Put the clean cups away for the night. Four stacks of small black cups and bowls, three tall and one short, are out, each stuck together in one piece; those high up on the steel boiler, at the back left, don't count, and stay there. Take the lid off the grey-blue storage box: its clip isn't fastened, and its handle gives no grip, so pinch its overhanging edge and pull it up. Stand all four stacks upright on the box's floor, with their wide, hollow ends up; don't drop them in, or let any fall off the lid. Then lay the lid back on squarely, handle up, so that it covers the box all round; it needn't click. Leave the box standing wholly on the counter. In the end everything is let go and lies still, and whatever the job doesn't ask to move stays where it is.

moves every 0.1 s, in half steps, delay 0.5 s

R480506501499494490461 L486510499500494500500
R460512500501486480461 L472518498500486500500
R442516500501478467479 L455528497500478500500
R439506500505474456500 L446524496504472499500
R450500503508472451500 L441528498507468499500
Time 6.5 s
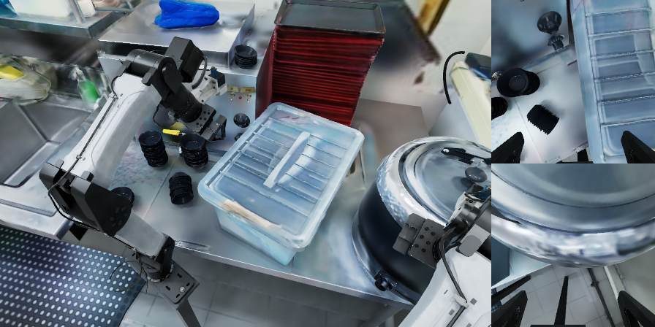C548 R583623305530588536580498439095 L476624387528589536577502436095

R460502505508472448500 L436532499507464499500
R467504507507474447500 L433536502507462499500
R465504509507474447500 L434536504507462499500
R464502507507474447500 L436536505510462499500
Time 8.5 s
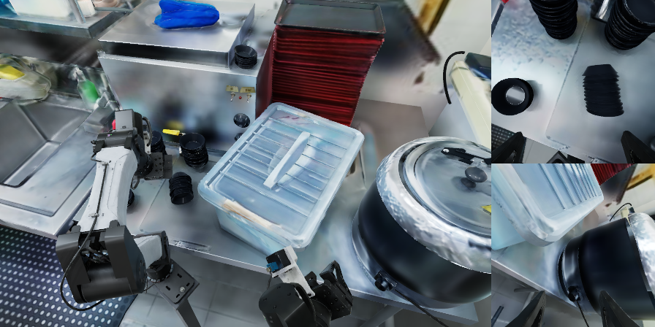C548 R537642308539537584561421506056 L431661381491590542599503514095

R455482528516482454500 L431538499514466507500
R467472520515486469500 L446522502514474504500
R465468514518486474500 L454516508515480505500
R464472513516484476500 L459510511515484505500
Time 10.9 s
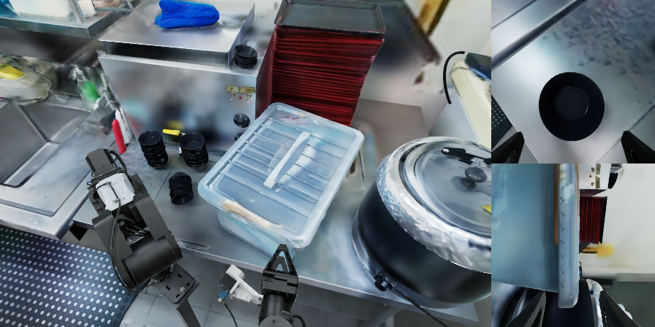C548 R517645318519500598500400500056 L402683378466584542580503559095

R509506550 L483542520
R510506560 L478552527
R496496554504492505500 L476540531
R488476532511490509500 L478512527510502505500
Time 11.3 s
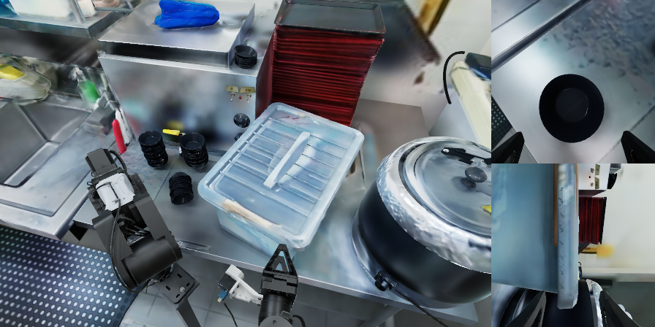C548 R517645318518500598500400500056 L402683379466584542580503559095

R484466519512490511500 L477500528511502506500
R488464510513494510500 L481506524508500506500
R494468508511496509500 L486516517
R498470507509500508500 L489516515
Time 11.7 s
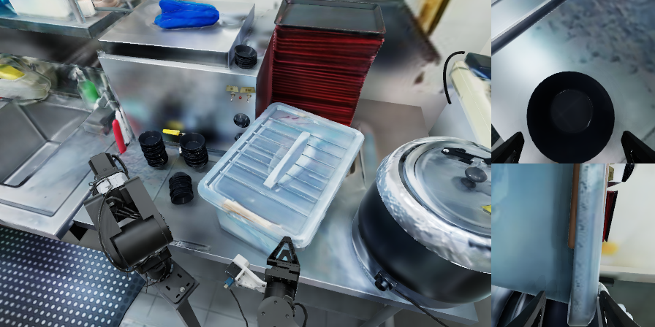C548 R521650325524504597496400505056 L401691380469587539581503559095

R500472506508500506500 L488510513
R498474504508500506500 L488508513
R500474506507500505500 L489510512
R500478506507500505500 L491512511
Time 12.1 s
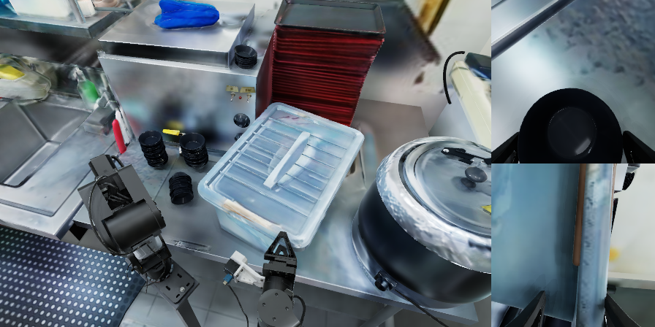C548 R519650328519504598497400504056 L399694383467585541581502559095

R500482503505500503500 L491508508
R498492501 L493502504
L494498502
hold
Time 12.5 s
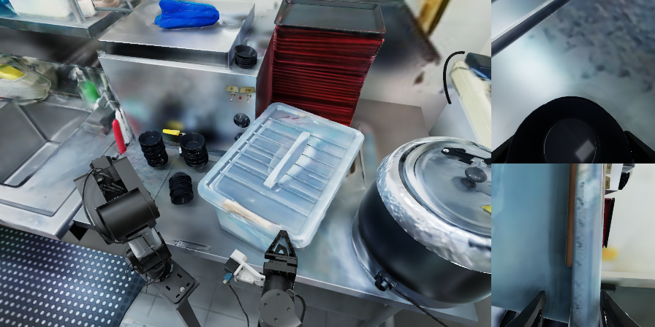C548 R519649328518502598498400503056 L397696385467584542581502559095

hold
hold
hold
R500500500499500498460 L500500500500500500460
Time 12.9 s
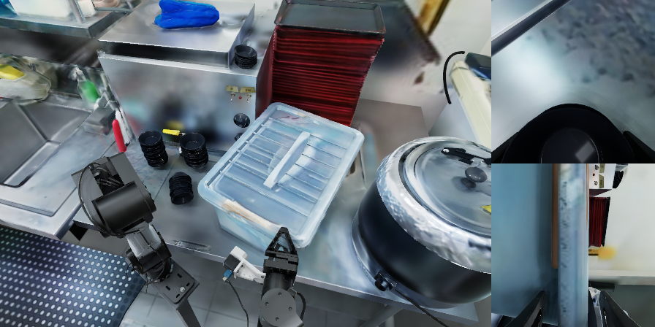C548 R519647329518500598500400500056 L397697386466584542581502559095

R500500500499500498460 L500500500500500500460
R500502500499500498463 L499500498500500500460
R500498500500500500483 L500500500500500500460
R500498500501500502486 L500500500500500500460
R500498500500500500486
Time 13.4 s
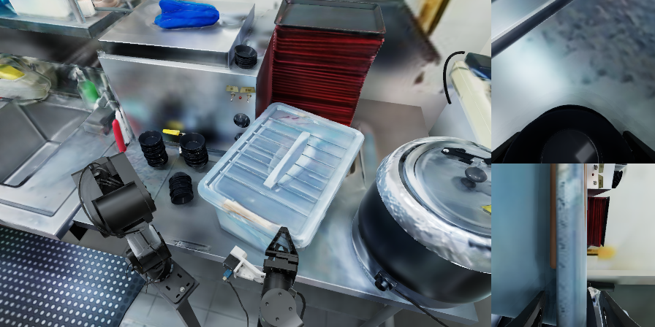C548 R519647329518500598500400500047 L397697386466584543581503559086

R500498500500500500486
R500490500503500500490 L503480500
R500486500506500498490 L507462499
R500456500513500497490 L511448498
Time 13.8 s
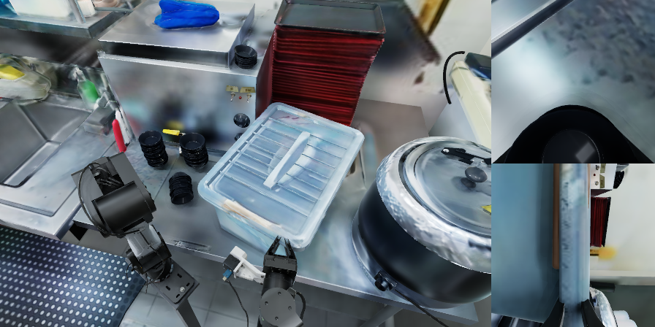C548 R519647329518500598500400500015 L397697386466584542581503559077

R500426500520502496490 L510436505
R500414500525500495490 L507442508
R507390499523502496490 L511448504
R513368497523504496490 L514454501
R515358495524504498490 L513454502
R518376493522506505490 L510456505
R518416493514504504490 L504462505
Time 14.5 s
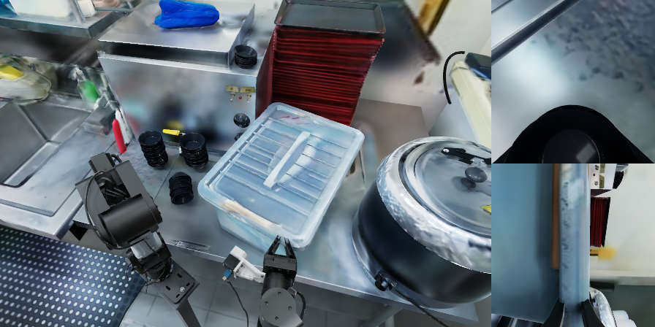C548 R519647329518500598499400500015 L398692385467584542581503558077

R515442493508504503490 L504466505
R515448493510504505490 L500466506
R512444492513502510490 L499466508505498503490
R512438492516502513490 L498464510505498503490
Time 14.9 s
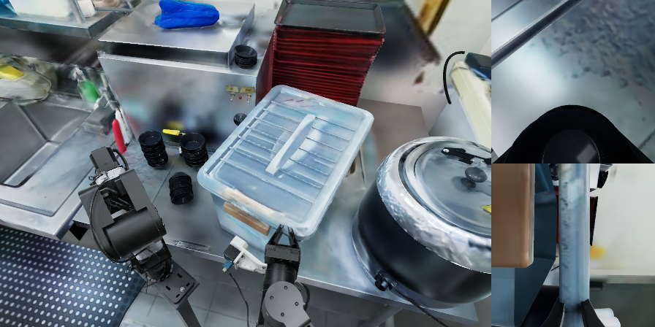C548 R520632329519494598495400495015 L401688385468585542582502558077

R513432491519502513490 L498464510507498505490
R512430490520502514490 L499464511507498505490
R512430490520502514490 L499466511507496505490
R509436489520502514490 L499466511508496503490
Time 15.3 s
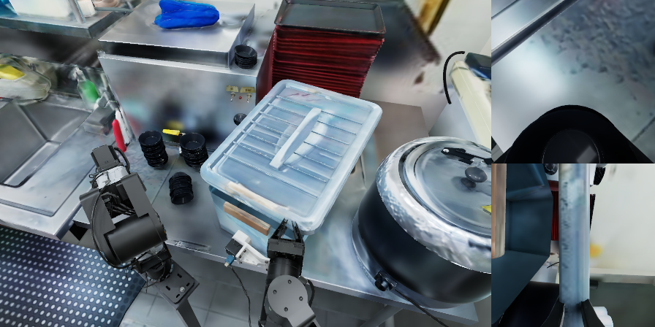C548 R521629329521496598491400498015 L402687384469586541582502558077

R509440489520502514490 L496466511508496503490
R509444489520502514490 L495466510507496505490
R511446491521502516490 L494468511507498505490
R511444491521502516490 L494470511507498505490
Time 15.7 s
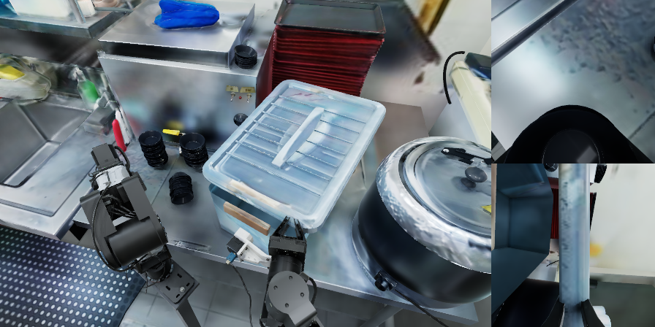C548 R522627329522497597490401499015 L403686384469586540582503558077

R509442489523500515490 L494470511507498505490
R509446489521500516490 L495470512508498506490
R506456492519500513490 L494474511507498505490
R503470497513500510490 L495484507505498503490
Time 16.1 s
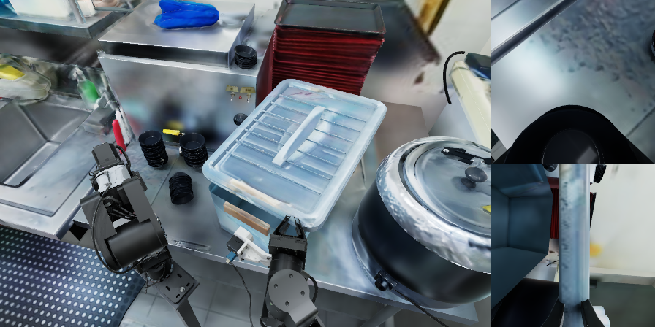C548 R522626329522497598489401500015 L403685383469586540581502558077

R500484500508500506490 L497496503
hold
hold
R498506501
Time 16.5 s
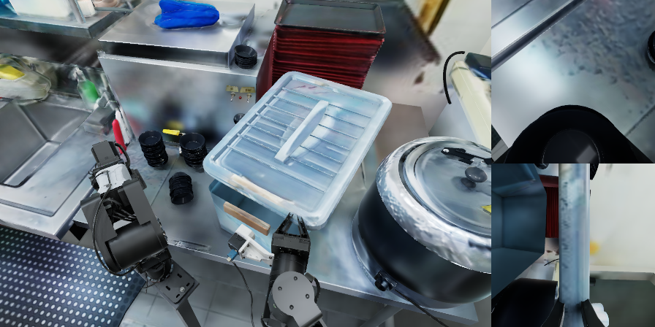C548 R523621328523493597492400495015 L403682384468585542581502558077

R498506501
R498506501
R498506501
R500504500
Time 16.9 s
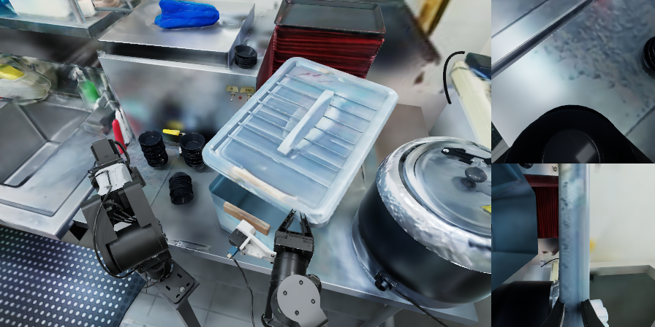C548 R524618328523488597496401489015 L402681385467584543581502559077

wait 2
R498504501
R506488492 L525484502500508500490
R514472483 L549466505500516500490
R528454468497502500490 L566456504500520500490
R540440455 L567454498497520500490
R545436448497502500490 L564460492493518498490
R531462463492500497490 L548476485492512497490
R527482467486498493490 L551476485492514497490
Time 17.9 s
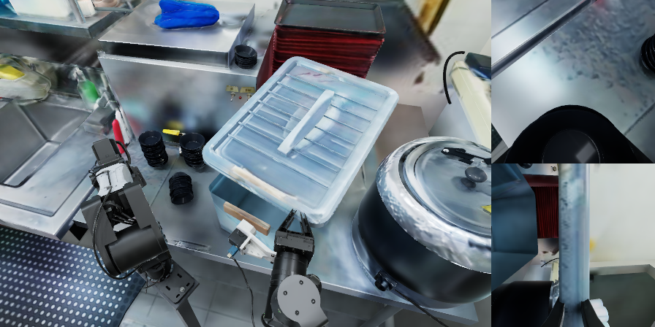C548 R524617328523489597496401489015 L404680386467584544582502557077

R528496468481496493490 L559470486492516497490
R533502464479494491490 L566464491493520498490
R539494456482494494490 L570456493493520498490
R539490451485492497490 L567458490493520498490
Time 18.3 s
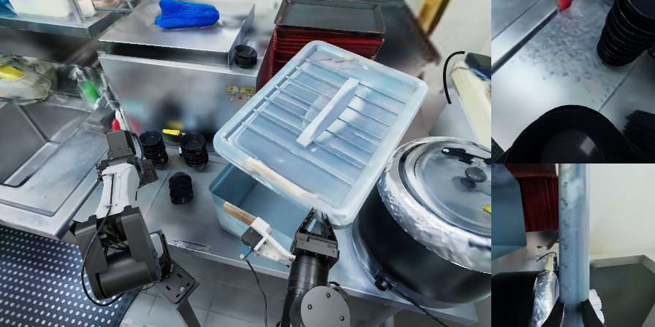C548 R532604320528485595500401484015 L416672388473582550589502545077

R529494454485486497490 L563462488492518499490
R517500462484480500490 L562462489492518499490
R484508482487468503490 L536478487492510499490
R470506489488456505490 L541476489492512499490
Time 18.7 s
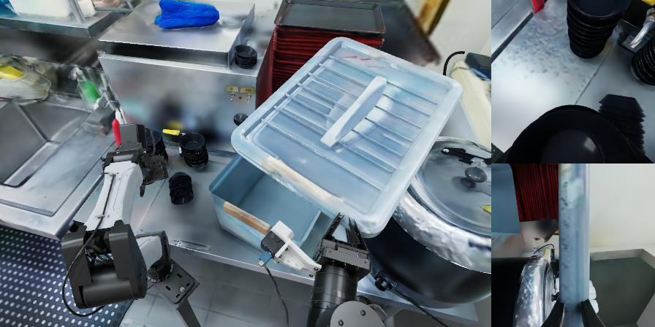C548 R540598313532487594498401487015 L426667388480583553594502533077

R452502502491448505490 L521490487490506501490
R465490493493452504490 L535482491491510502490
R489486481493458504490 L546474495493514501490
R508486475490460506490 L561466495494520502490
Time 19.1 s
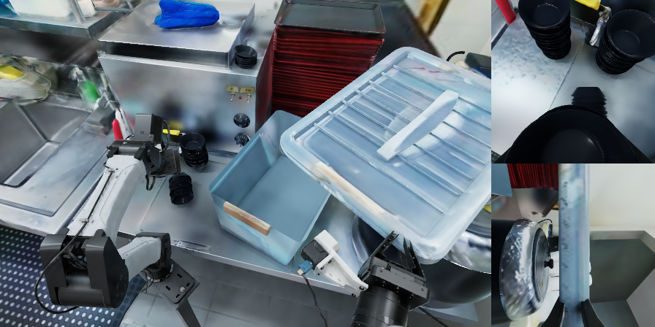C548 R556595302548490587495400492015 L439659389489583555598501519077

R492500491488458508490 L541474496494514502490
R480522507490460516490 L513490494494504502490
R474530512496468520490 L491504492493496504490
R493530504503486521490 L489508491493494504490
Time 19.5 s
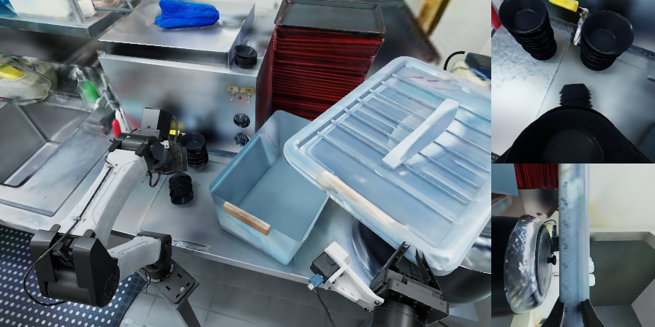C548 R558593298545493589497400494015 L445656388493583555599501512077

R515530495507498526490 L490506495493496504490
R528528492512504529490 L490504495494496505490
R528526492512506529490 L493502495495498504490
R522518495510506523490 L496498498
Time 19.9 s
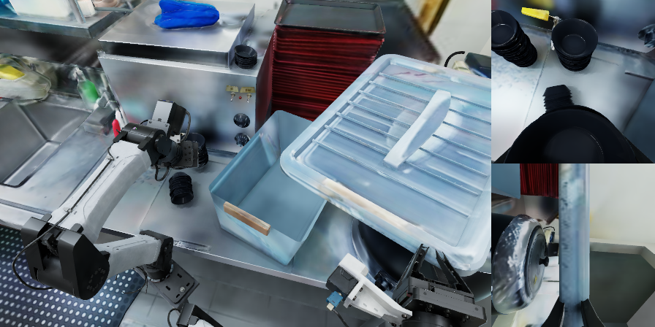C548 R558589295532497595489401500015 L453651388499583556600500502077

R517510496507504518490 L497498500
R513504497506504513490
R513502497505504509490
R510502497504504505490
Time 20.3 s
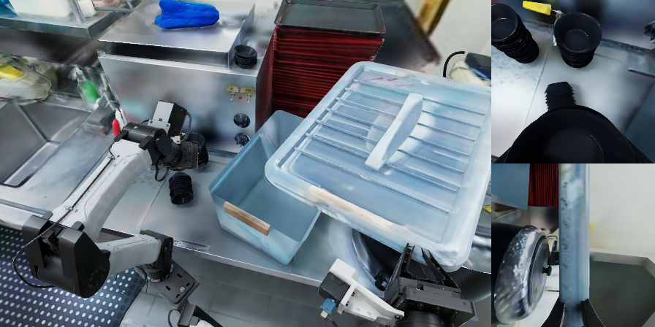C548 R556591296527499596491400502015 L452653388497584553600501503077

R506500498
hold
hold
hold
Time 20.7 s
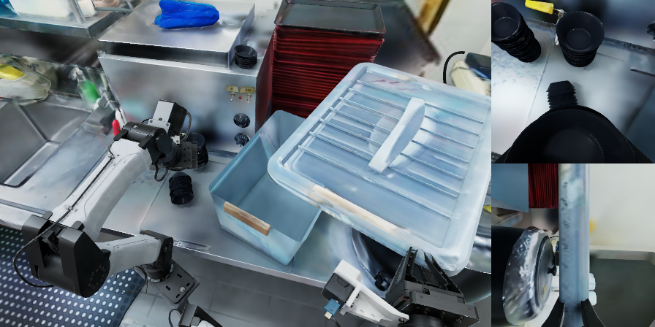C548 R557592296528499596498400500015 L452652387496585553600502504077

hold
R507500508 L524484500500508500490
R516498515 L548470501500514497490
R545494519497500500490 L572460498502522499490
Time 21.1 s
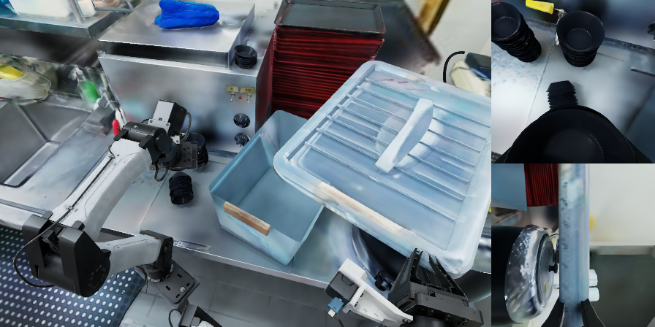C548 R559592295530498595501400498015 L452652387496585553600502504077

R574492516493504498490 L583464495499524498490
R589500508492508497490 L574474491497522500490
R570500498493510492490 L572478491497520503490
R537490494494504487490 L573480490497520503490
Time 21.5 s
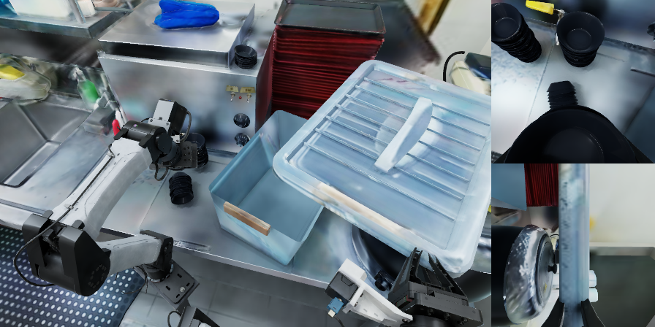C548 R559592296528498596500400498015 L453651388497585553600502503077

R502472496496496480490 L572480491500520503490
R477464501498488476490 L573484493500520503490
R469462503498486476490 L576490493500522503490
R466464503499486477490 L576492493500522503490
